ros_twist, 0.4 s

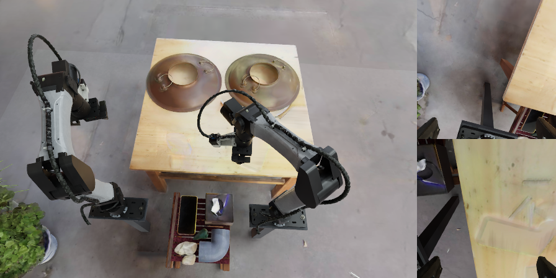R 205 -144 609, 3 0 -100, 100 -5 3, 90. L 250 379 705, 19 6 -98, 30 -95 0, 92. Camera -193 -42 1437, 47 2 -88, 5 -100 1

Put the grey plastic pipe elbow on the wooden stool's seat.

right_twist: {linear: {x: -0.003, y: -0.001, z: 0.000}, angular: {x: 0.01, y: 0.01, z: -0.02}}
right_gripper: {position: 0.090}
left_twist: {linear: {x: 0.000, y: 0.000, z: 0.000}, angular: {x: 0.00, y: 0.00, z: 0.00}}
left_gripper: {position: 0.093}
